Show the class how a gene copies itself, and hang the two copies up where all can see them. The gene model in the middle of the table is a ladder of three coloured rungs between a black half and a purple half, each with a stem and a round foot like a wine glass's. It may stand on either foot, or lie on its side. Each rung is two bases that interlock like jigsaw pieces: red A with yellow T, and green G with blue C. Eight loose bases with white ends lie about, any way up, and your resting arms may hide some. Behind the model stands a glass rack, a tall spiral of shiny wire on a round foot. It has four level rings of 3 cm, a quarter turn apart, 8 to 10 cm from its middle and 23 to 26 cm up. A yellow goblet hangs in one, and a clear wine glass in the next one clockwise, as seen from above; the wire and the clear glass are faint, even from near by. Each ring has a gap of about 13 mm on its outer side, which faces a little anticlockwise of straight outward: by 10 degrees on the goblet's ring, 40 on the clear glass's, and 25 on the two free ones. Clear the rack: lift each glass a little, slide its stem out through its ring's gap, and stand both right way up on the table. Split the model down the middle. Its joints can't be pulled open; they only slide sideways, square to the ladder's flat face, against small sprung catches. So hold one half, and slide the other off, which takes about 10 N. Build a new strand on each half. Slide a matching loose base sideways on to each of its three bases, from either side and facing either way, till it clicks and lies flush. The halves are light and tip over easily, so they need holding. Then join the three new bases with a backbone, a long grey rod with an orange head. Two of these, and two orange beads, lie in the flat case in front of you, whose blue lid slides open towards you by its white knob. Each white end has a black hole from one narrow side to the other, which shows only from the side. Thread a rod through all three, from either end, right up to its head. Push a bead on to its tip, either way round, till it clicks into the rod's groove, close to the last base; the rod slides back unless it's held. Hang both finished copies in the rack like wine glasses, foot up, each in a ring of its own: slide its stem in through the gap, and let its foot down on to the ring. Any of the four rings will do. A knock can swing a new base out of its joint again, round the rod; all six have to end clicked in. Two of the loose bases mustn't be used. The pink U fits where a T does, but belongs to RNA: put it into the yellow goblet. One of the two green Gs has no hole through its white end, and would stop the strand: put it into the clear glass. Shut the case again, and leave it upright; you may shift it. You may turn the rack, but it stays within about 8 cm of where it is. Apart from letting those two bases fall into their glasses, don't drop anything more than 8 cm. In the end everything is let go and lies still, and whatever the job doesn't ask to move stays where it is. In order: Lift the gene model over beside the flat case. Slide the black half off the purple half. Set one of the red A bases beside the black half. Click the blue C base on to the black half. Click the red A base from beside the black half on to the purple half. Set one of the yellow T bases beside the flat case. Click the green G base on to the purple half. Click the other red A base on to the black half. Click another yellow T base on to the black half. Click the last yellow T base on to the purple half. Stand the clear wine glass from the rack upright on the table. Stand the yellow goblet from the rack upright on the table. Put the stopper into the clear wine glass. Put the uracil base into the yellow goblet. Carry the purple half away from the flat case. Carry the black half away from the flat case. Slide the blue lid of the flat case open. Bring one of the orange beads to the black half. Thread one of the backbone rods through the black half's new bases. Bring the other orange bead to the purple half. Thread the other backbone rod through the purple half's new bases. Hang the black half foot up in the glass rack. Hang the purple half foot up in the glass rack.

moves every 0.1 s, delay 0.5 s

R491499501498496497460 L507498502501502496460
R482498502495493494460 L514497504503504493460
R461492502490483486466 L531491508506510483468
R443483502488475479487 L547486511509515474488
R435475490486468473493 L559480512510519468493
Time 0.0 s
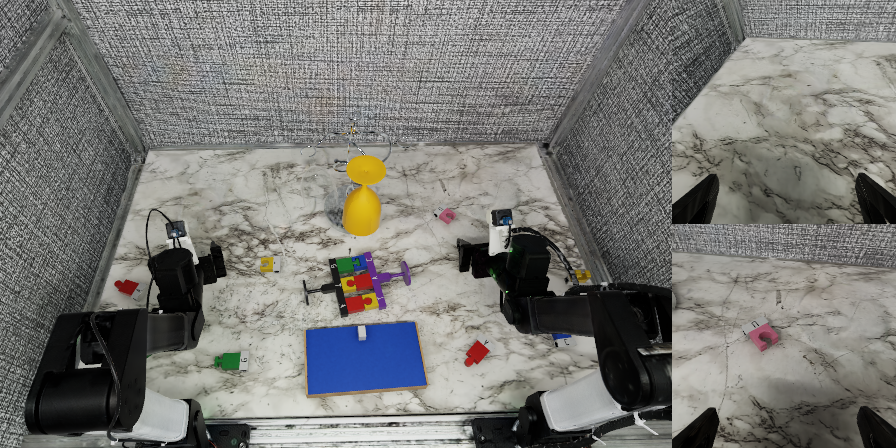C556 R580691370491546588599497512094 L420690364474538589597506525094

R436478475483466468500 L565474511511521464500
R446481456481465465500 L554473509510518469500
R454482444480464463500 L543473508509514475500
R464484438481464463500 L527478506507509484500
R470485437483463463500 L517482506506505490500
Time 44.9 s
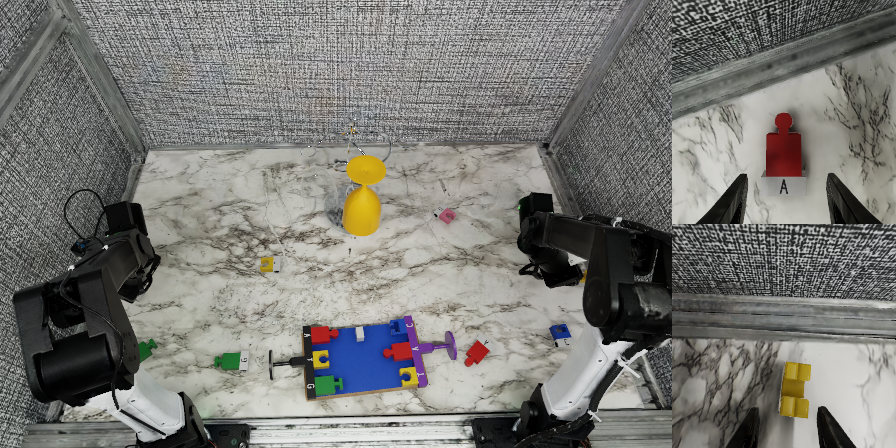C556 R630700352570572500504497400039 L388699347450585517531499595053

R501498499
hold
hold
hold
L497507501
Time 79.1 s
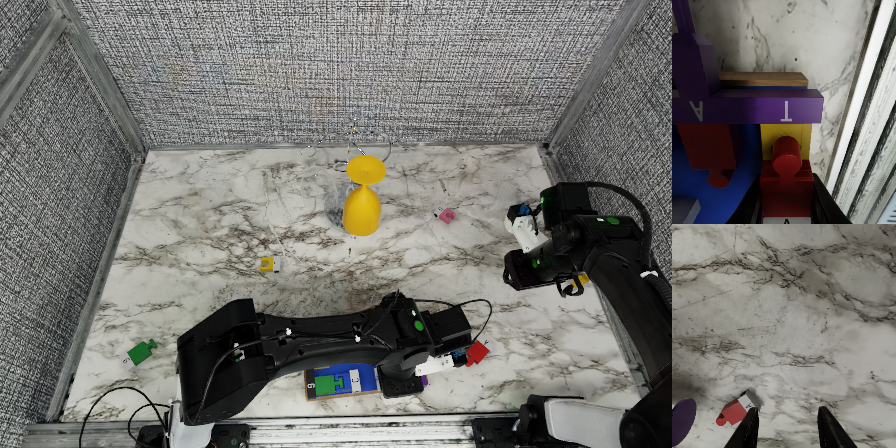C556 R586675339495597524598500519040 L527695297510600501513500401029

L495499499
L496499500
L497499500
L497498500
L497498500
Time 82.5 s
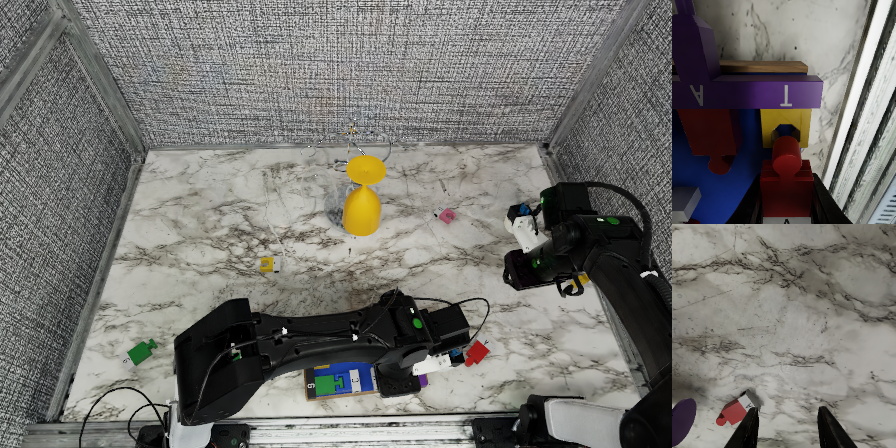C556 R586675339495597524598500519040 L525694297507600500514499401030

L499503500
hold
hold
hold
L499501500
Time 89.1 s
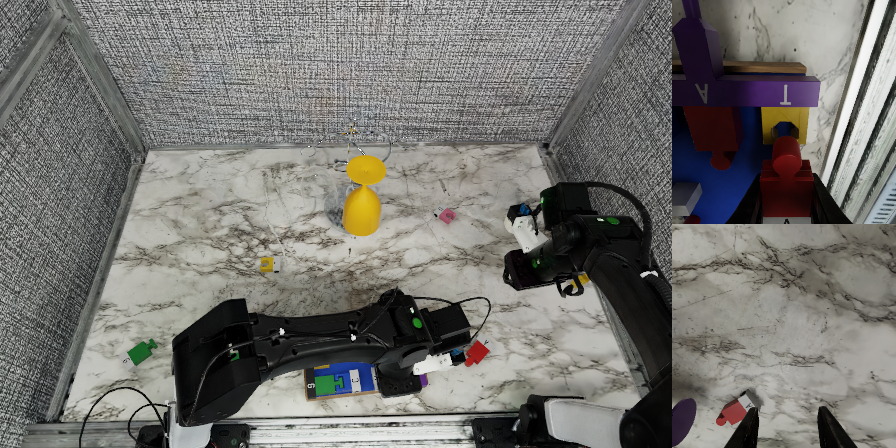C556 R586675339495597524598500519040 L525693296507600500515499401030

hold
hold
L500502500
L500504500
L500507500
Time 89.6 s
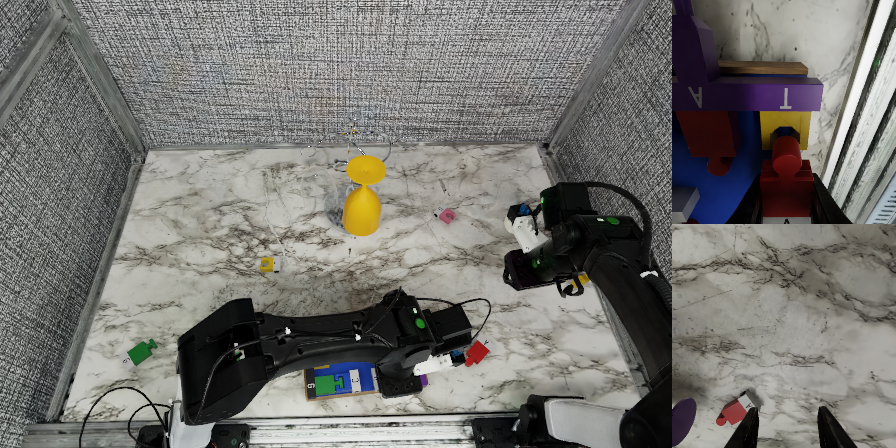C556 R586675339495597524598500519040 L525694296506600500515499401030

L500509500
L499514500
L498517499
L497517499
L498515499
L498514499
L498514499
L498511499
L497506499
L496504499
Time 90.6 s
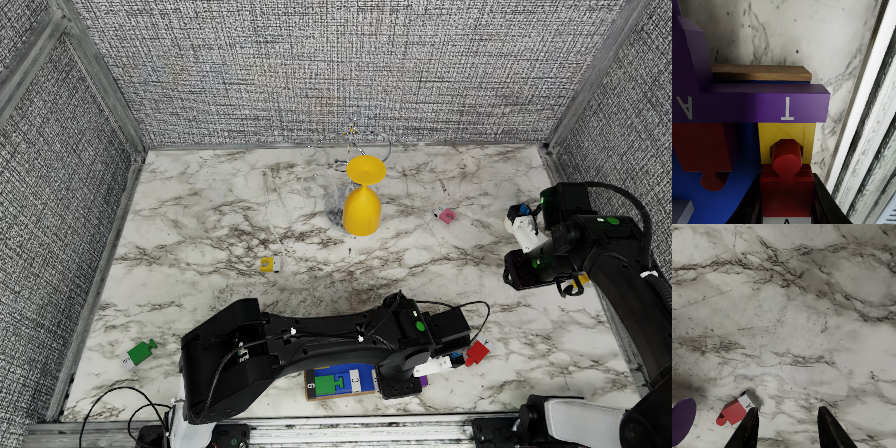C556 R586675339495597524598500519040 L525697296506600500515499401030

L496504500
L497504499
L497504499
L497504499
L497504500
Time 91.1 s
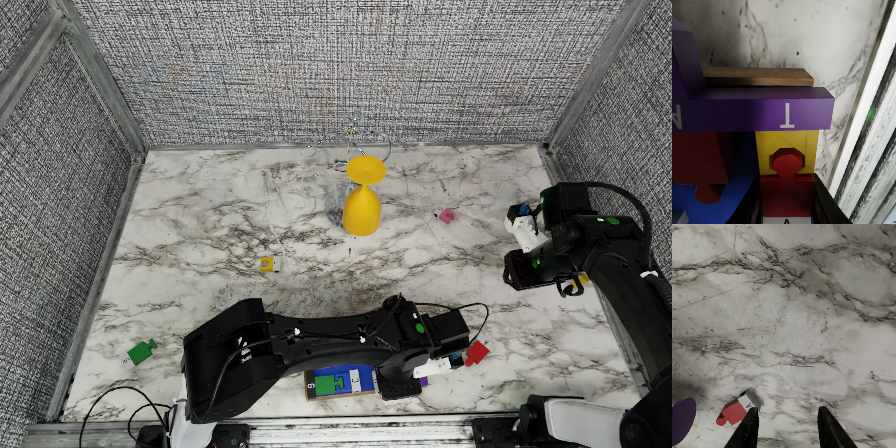C556 R586675339495597524598500519040 L526699296506600500515499401030

L496504499
L497503499
L497503499
R500500500500500500510 L496503499500500502514
R500500500500500500509 L496503499500500501511
R500500500500500500506 L496503500500500501510
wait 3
R508500505497499498500 L500497500
R516500510494499495500 L500496500
R534502523486497491500 L500489500
R550502532480495487500 L500482501
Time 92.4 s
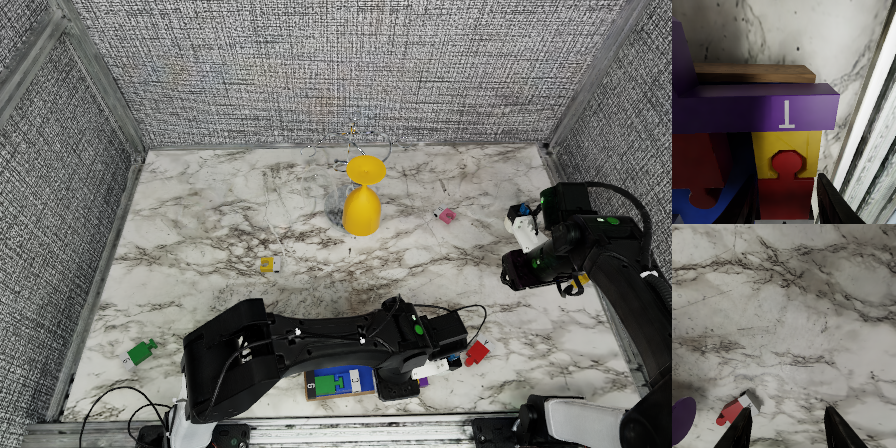C556 R586675339495597524598500519049 L525700296506600499515499401040

R564509532474493486500 L500475501
R569516525470490487500 L501468501
R570523511466488490500 L502464502
R570527503464486492500 L500462502
R562530492465486496500 L492464508501491498500
R555531486467486498500 L484466515501483498500
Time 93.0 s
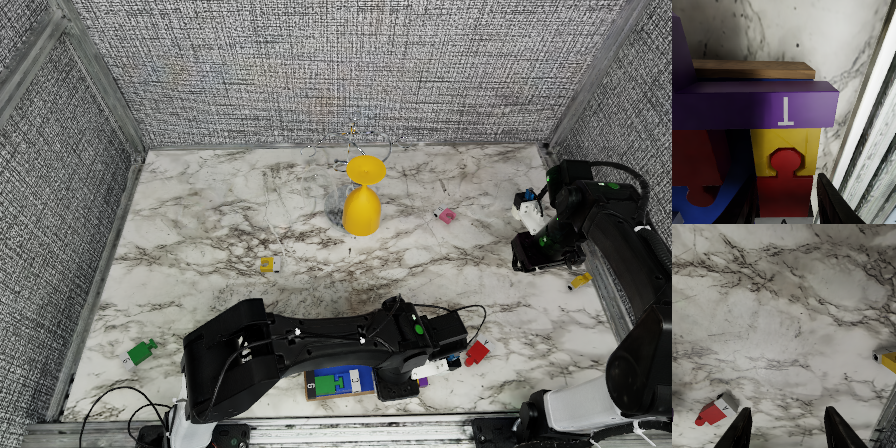C556 R597677349503599510598495519049 L525699296505600499515498401040

R537523481474489500500 L472471525500468498500
R522516481481491501500 L463477532500457498500
R509505484488493501500 L455484531500450499500
R503500489492495501500 L453488528500447499500
R500500492493496501500 L454490524500446499500
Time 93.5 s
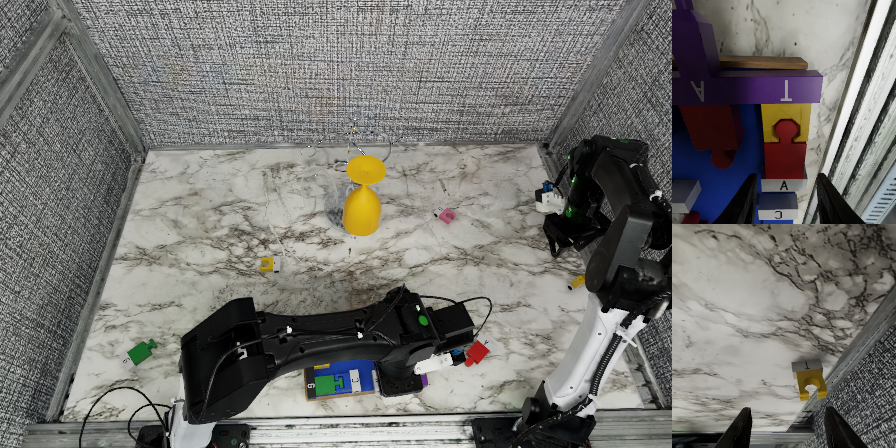C556 R625689360515596476595493529049 L524692297503600499517498402040

R500501492494497502500 L455490523501445498500
R499501493494498502500 L456491520502444497500
R499501493495498501500 L457493518502444497500
R499501494495499501500 L457494514502444497500
R499502495496499501500 L457496512502443498500
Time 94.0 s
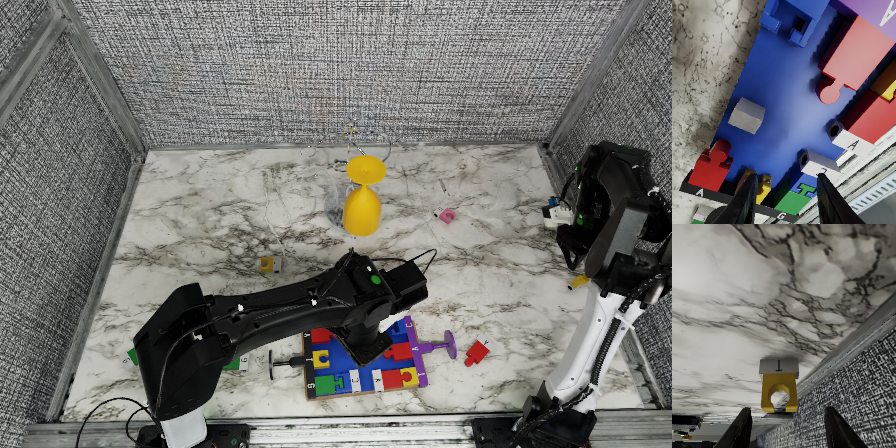C556 R633694356517591463593497536049 L507688309502600500565499424040

R499502497 L457498508502443498500
L458499506502444498500
L459501503503444498500
L459502501503444499500
L460503497503444499500
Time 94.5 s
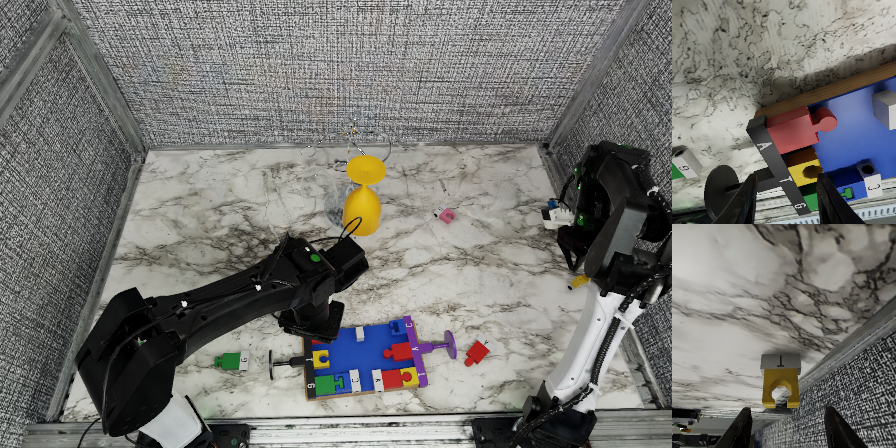C556 R633694355517590460593499538049 L487688315500600501599500483040

L461504496502443499500
L462506493502443500500
L463507492502444500500
L466509489502445500500
L468509488502446500500
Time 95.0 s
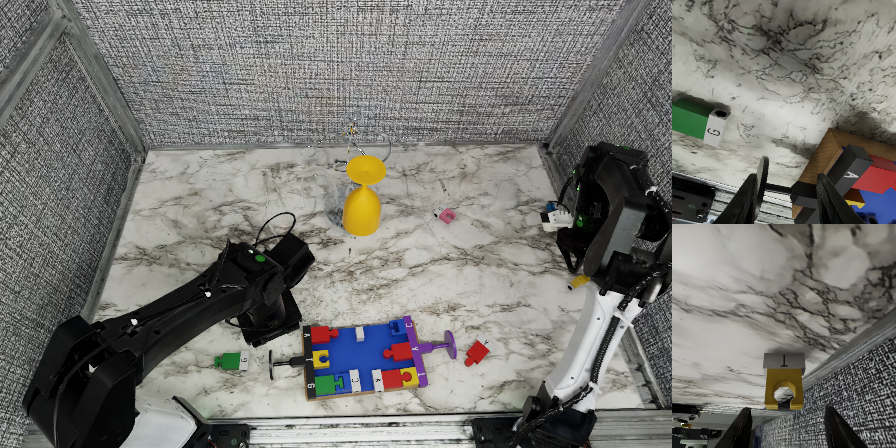C556 R633695354517589458592501538049 L469691315499600501586501550040

L476507490502456500500
L482504493502465501500
L490501498502478501500
L495498500502487501500
L497497501502493501500
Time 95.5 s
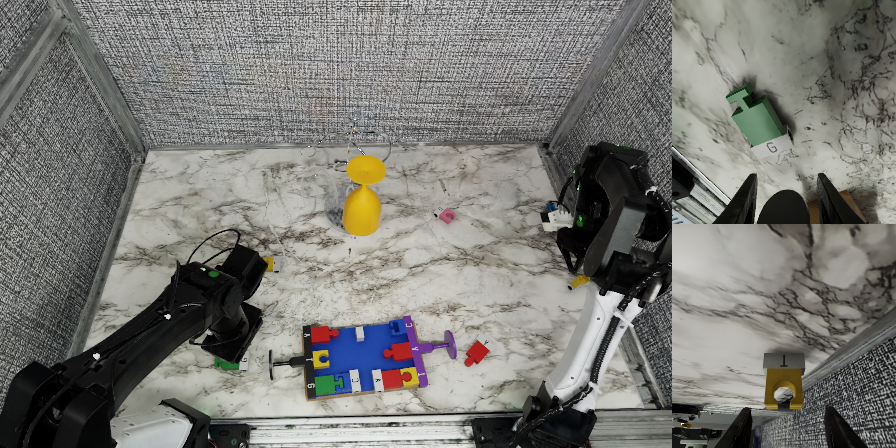C556 R633695354517589458592500538049 L453696310498600499534502594040

L497496501502495501500
L497497501501497501500
L497497500501497501500
L497497500
L497497500
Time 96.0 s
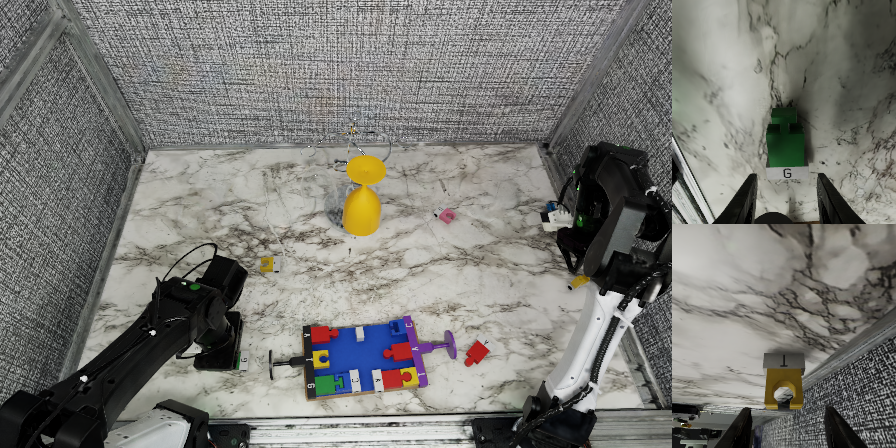C556 R633695354517589458592500538049 L448699308498600499501501600040

L498498499
L499499499
hold
hold
hold
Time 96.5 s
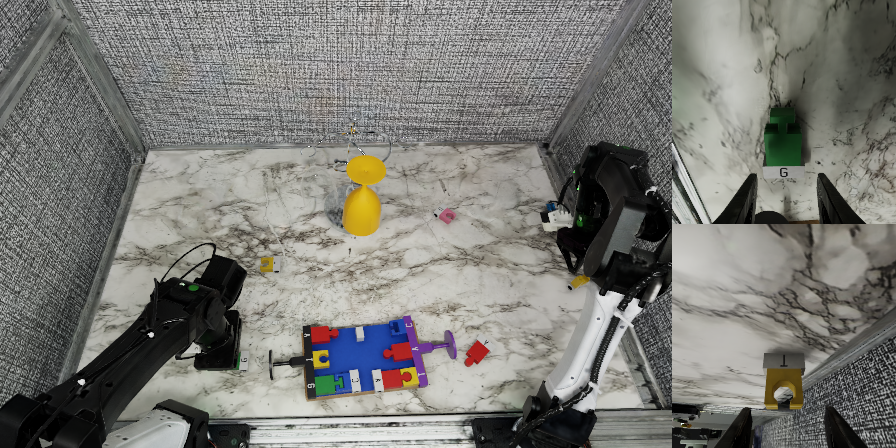C556 R633695354517589458592500538049 L447698308498600500498500600040

hold
hold
R501506497
R501510494
R501514492501501500500
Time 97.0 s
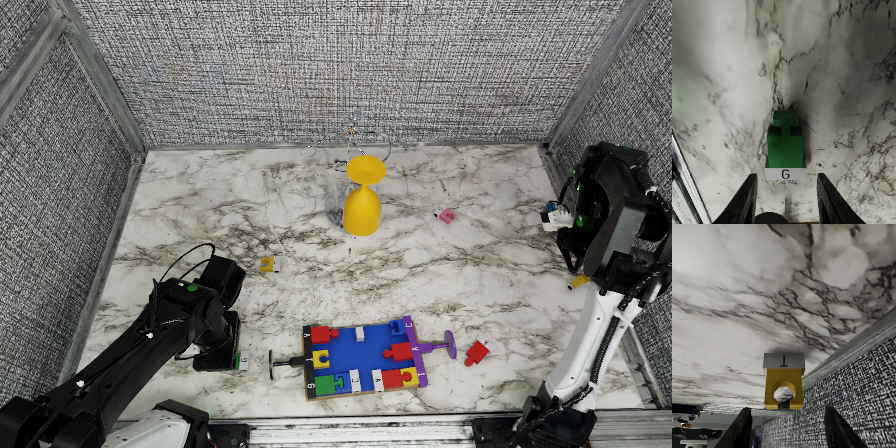C556 R633695355517589458592500538049 L447698308497600500497500600040

R501509493
R502505497503500499500
R503502498504500498500
R503503496503500499500
R503501496
R504500497
R504501496
R504500496
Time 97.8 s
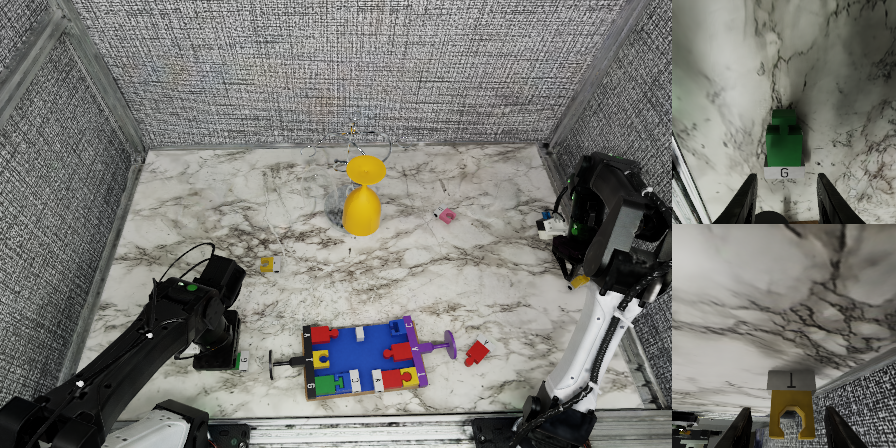C556 R632700352516589457592502538049 L447698308497600500497500600040

R504497497
R504495498
R503494498
R502494498
R502494497
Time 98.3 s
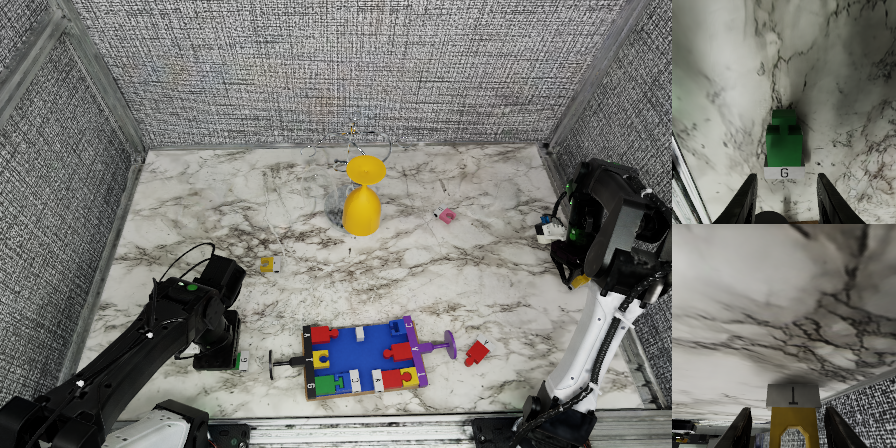C556 R632703351516589457593501538049 L447698308497600500497500600040

R502494498
R502496499
hold
hold
hold
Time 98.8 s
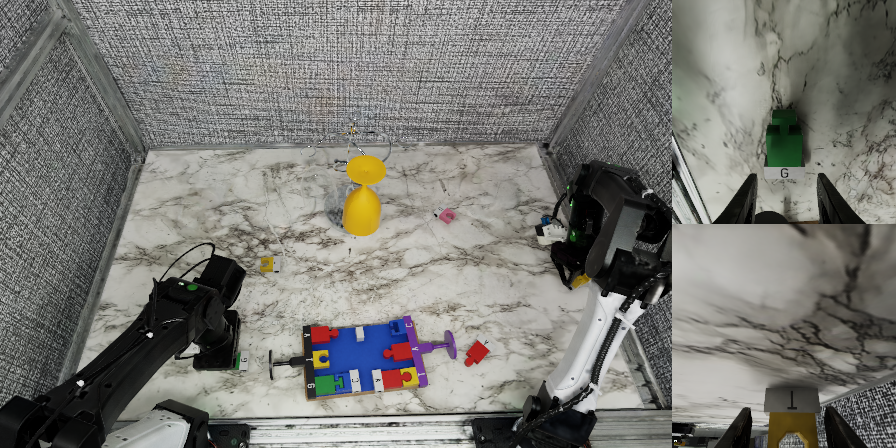C556 R633704351516589458592501538049 L447698308497600500497500600040

R500501499499500500460
R500501499499500500460
R500501499500500500468
R500501499500500500471
R500501499500500500471
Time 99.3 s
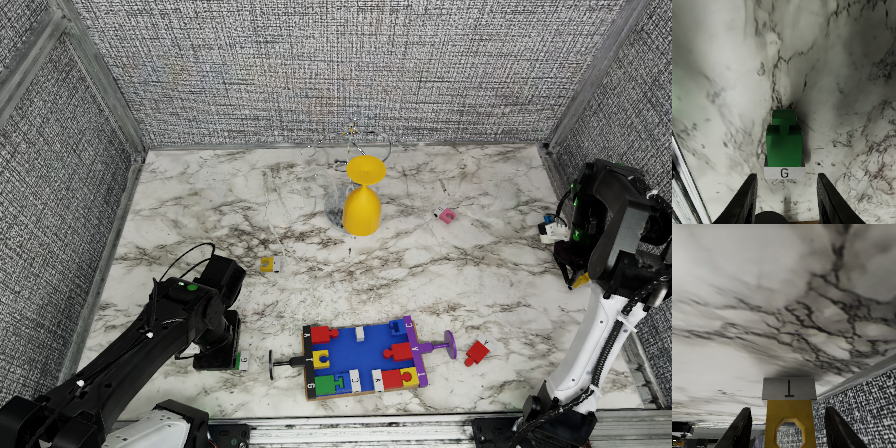C556 R633702351517590459592500538049 L447698308497600500497500600040

R500501500500500500471
R499496500
R499491500
R492483502502499502490
R484476505503498504490
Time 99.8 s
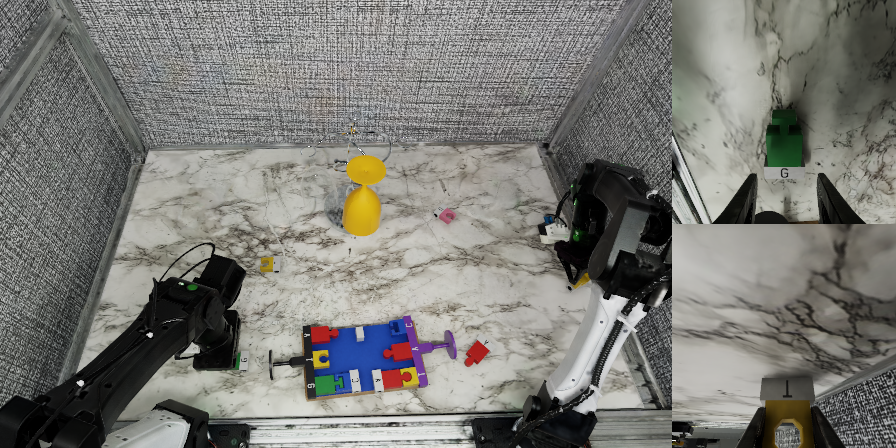C556 R633702351517590459592500538029 L447698308497600500497500600040

R463477511508493510490
R444482517513489516490
R425490519516485521490
R417497520518483525490
R415500519520483527490
R415500519521482528490
R414496515522481529490
R412493514523480530490
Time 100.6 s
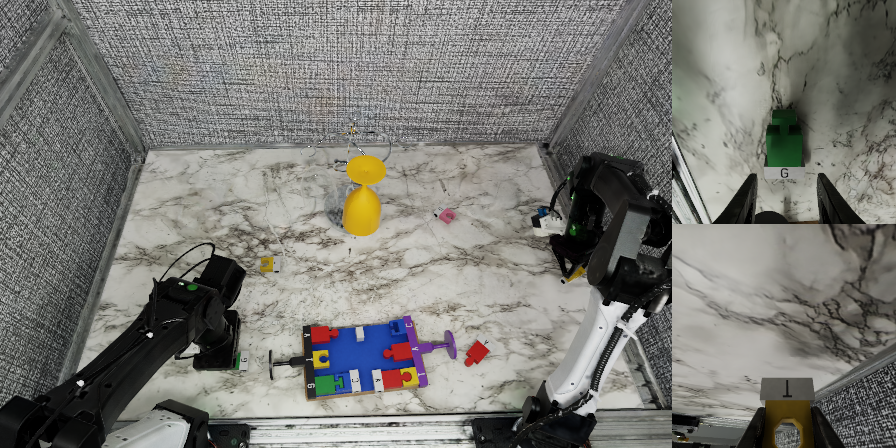C556 R621696353512594468588504547029 L447698308497600500497500600040

R412493511523479531490
R412493510522478531490
R412498515521477531490
R411502519520477532490
R410504520519476533490
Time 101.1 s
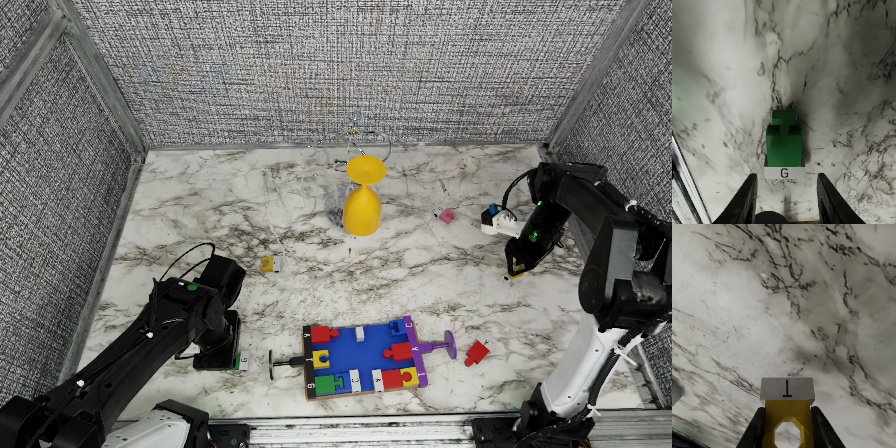C556 R591695353488598487571517569029 L447698308497600500497500600040

R409505517518476534490
R409505508516475535490
R409506499515474535490
R411501489514472536490
R412497483514471537490
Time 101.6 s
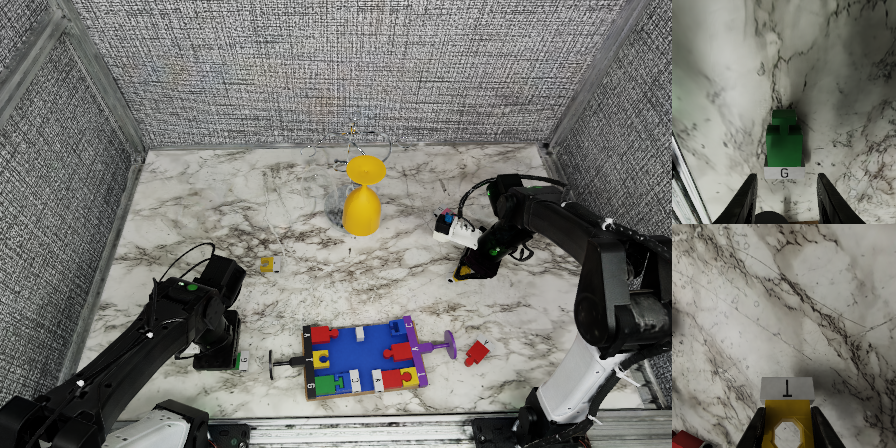C556 R563696353461592499544520587029 L447698308497600500497500600040

R420495476512472537490
R428494471510472536490
R447499476507478530490
R462504484506484524490
R477508492504490517490
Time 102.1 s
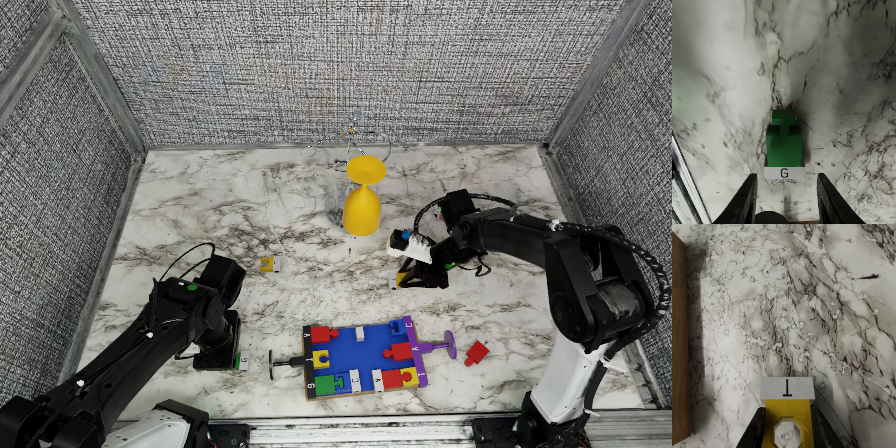C556 R532700349433574494507515599029 L447698308497600500497500600040

R486509497502494512490
R489506498501495510490
R491506497500496507490
R493505496499497505490
R494505496498498504490
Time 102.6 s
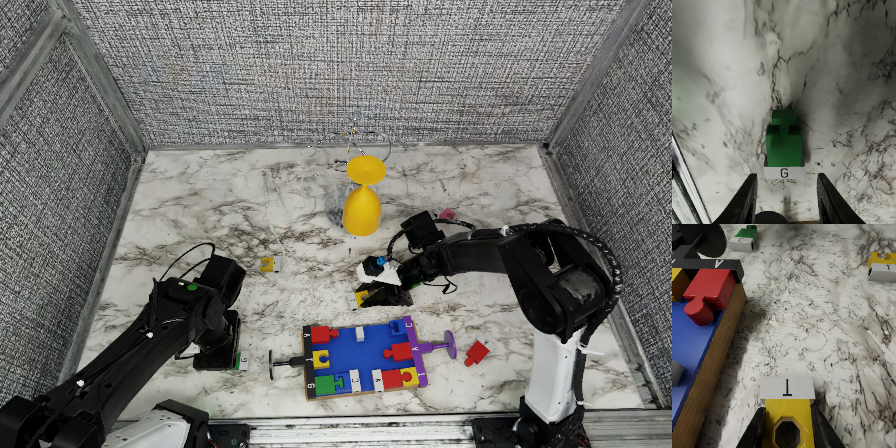C556 R513703340418553479478504597029 L447698308497600500497500600040

R495505495498498504490
R495505495498498503490
R495505495498498503490
R496505495497498502490
R497504496497499501490
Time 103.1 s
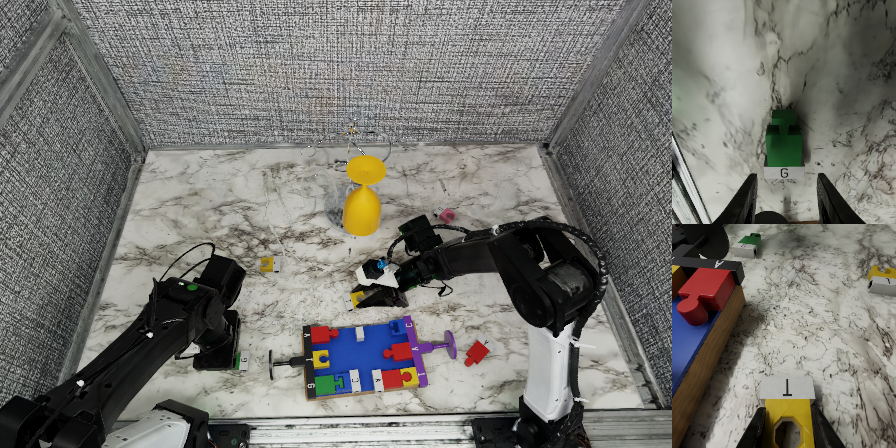C556 R511705340415548479475499597030 L447698308497600500497500600040

R499504497
R500504498
R501504499
R501504499
R501503499
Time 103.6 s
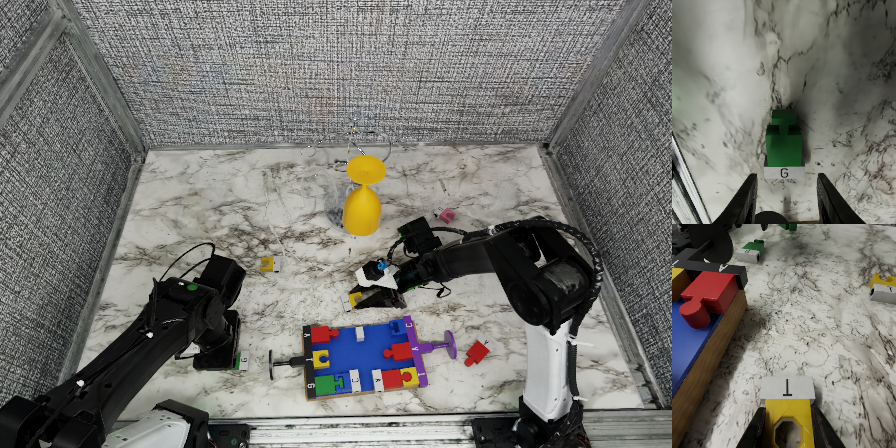C556 R510705340413544477474498596030 L447698308497600500497500600040

R501503499
R501503499
R501503499
R501503500
R501503500
R501503500 L499508499500501500513
R501503500 L499514499500501500513
R501503500 L499518498500500500508
R501503500 L498520496
R501503500 L498517497
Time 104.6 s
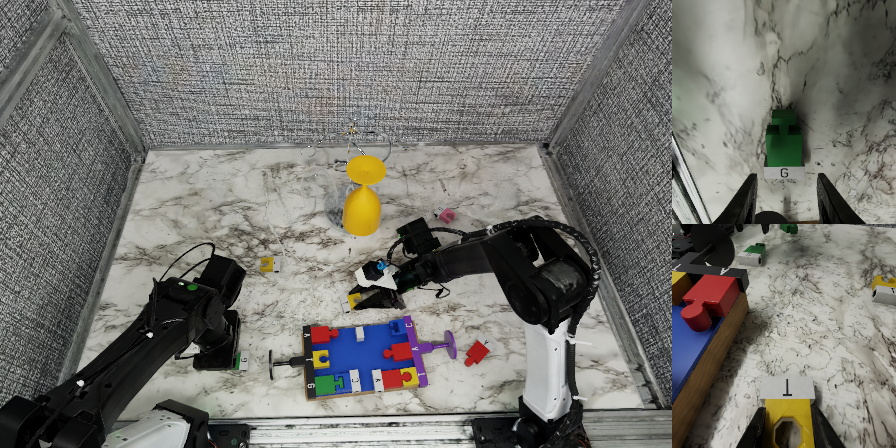C556 R509705339413544477473499596030 L447698308497600500497500600040

R501503500 L498515498
R501503500 L498514498
R501502500 L498511497
R501503500 L498511496
R501503500 L498512496
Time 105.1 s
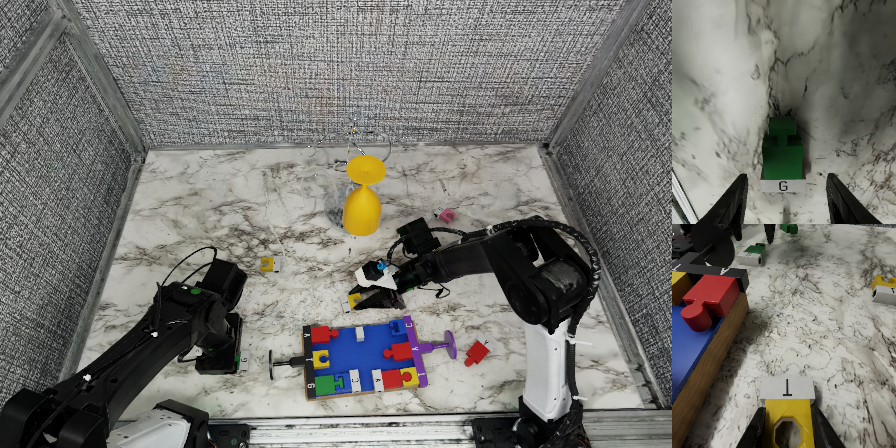C556 R509705339413544477473499596030 L447702308497600500497499600053

R501503500 L498513495
R501503500 L498511495
R501503500 L498507495
R501503500 L498505495
R501503500 L497505494
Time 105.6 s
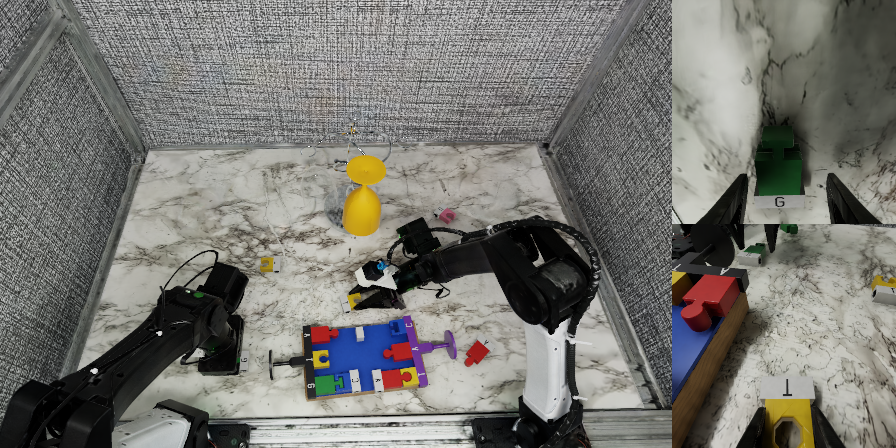C556 R509705339413544477473499596030 L447705309498600502497498600053

R501503500 L497505494
R501503500 L497505493
R501503500 L498504495
R501503500 L499502497
R501503500
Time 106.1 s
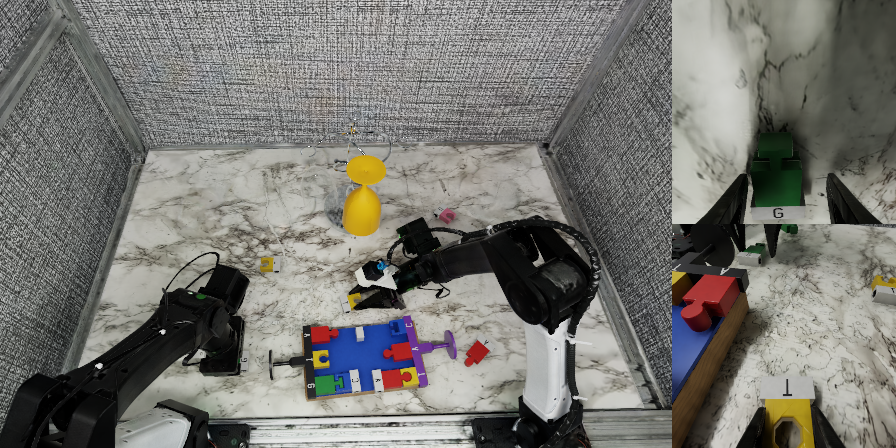C556 R509705339413544477473499596030 L447706309498600502497498600053

R501503500
R501503500
R501502500500500499521 L499500500500500500460
R501503500500500499521 L499500500500500500460
R501502500500500499519 L500500500500501500465
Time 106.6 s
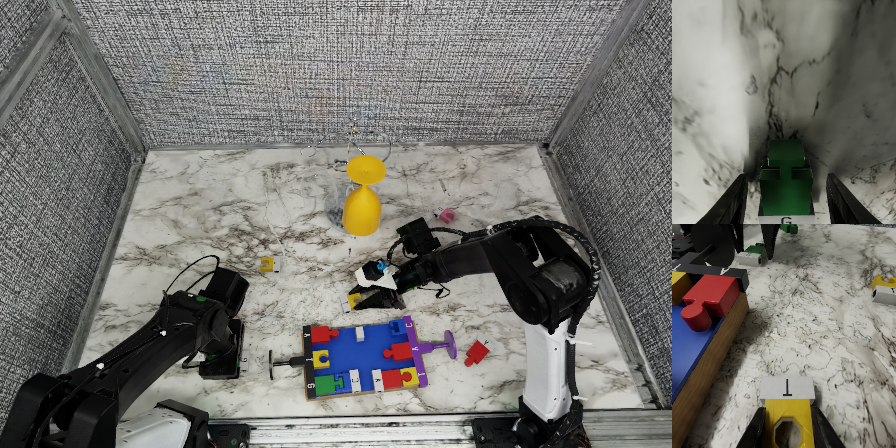C556 R509705339413544477473499596030 L447708308497600500497500600053

R500497502 L500500500500501500471
R500497503 L500500500500501500471
R500497502 L500500500500500500471
R501497503 L500495500
R503496503 L500490500
R508493504 L501478501500505500490
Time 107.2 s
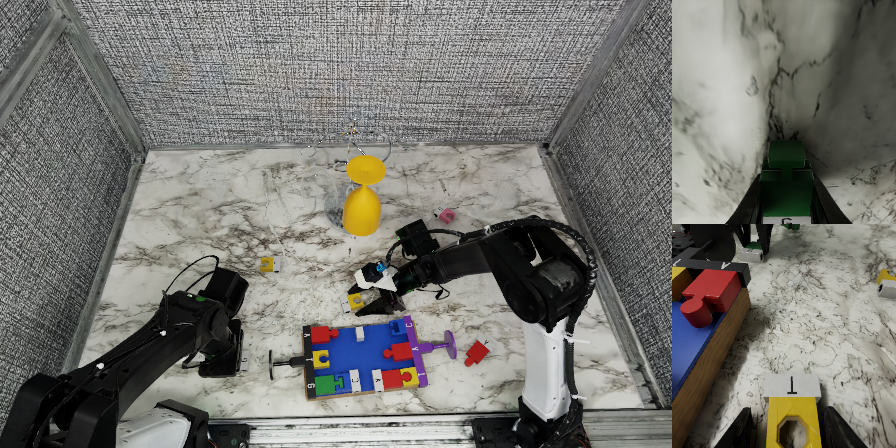C556 R509706339414544476473501596049 L447708308497600500497500600029

R514491506 L503466503500509500490
R519487506 L508458508501521500490
R523484507 L510458508500532501490
R524481508 L515463507499542502490
R522478507502500501500 L518467508498547502490
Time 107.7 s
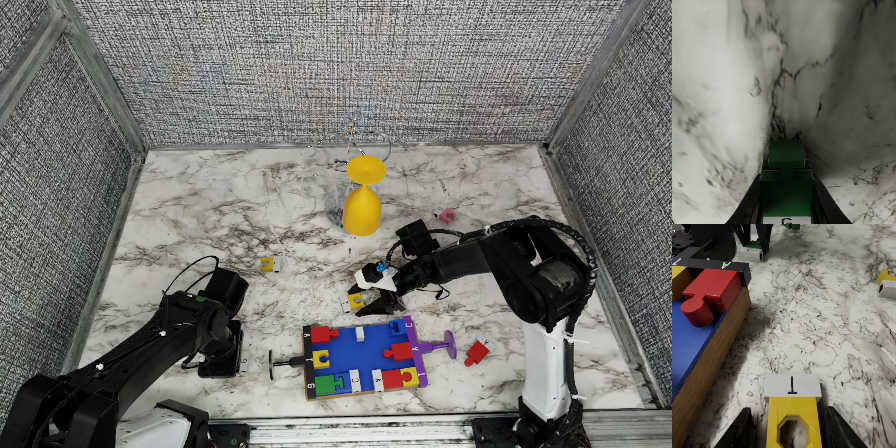C556 R509706339414544476473500596049 L447707307497600500498500600029

R525474510500504497500 L523473511498551503490
R528471512498508493500 L527477514499552502490
R536466517495517486500 L533481516499553502490
R543464520491525480500 L536483518500553501490
R550465518488532475500 L539484518501553501490
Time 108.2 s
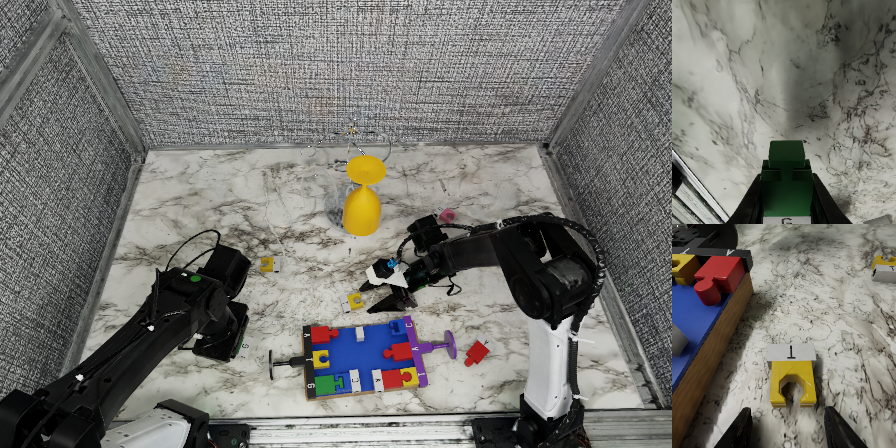C556 R518706341415547476474504597049 L452692313499600504534497594029

R555468514485537474500 L540485517501553500490
R559471508484542474500 L542487514501553500490
R562472504484545475500 L544488513502553500490
R564472498486547476500 L546490510502553500490
R566473493487548478500 L548491509502553500490
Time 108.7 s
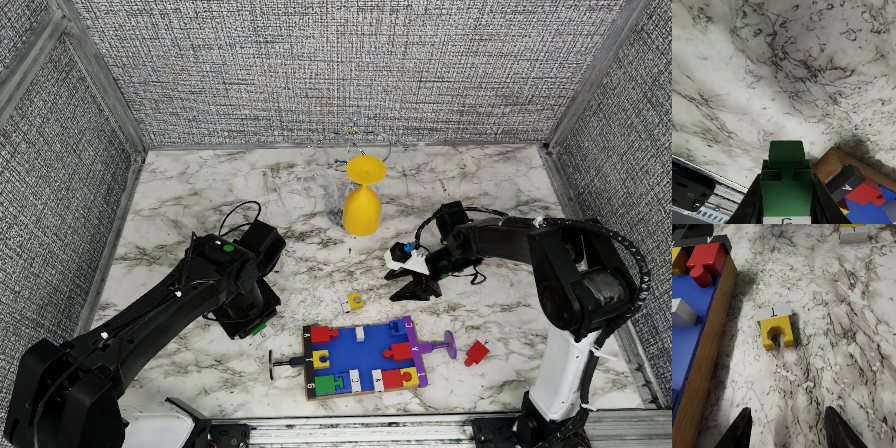C556 R532698346424564489498513599049 L464685320499600503584499554029

R567473487489550479500 L549493506502553500490
R567472483491551480500 L550495504502553500490
R565472477494551482500 L550497501502553500490
R563472475497550483500 L551497499502553500490
R551477478499541487500 L552499496502553499490
